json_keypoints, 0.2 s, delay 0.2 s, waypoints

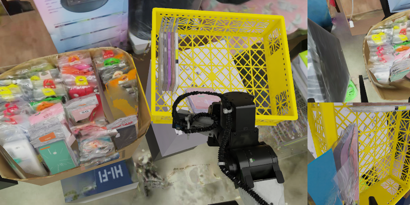R 264 -297 169, 62 -3 -79, 78 -5 62, 17. L 278 355 290, 44 -3 -90, 1 -100 3, 94. Camera 57 -84 911, 30 -8 -95, -4 -100 7
{"right": {"points": [190.0, -293.3, 263.5, 249.7, -295.9, 157.9, 278.6, -297.6, 180.7]}, "left": {"points": [225.4, 357.9, 397.6, 278.0, 297.9, 291.4, 277.3, 411.9, 287.8]}}

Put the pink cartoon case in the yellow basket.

{"right": {"points": [171.3, -272.1, 294.0, 229.9, -275.2, 187.6, 259.9, -276.9, 211.0]}, "left": {"points": [225.3, 357.8, 397.7, 277.9, 297.8, 291.5, 277.2, 411.7, 287.9]}}
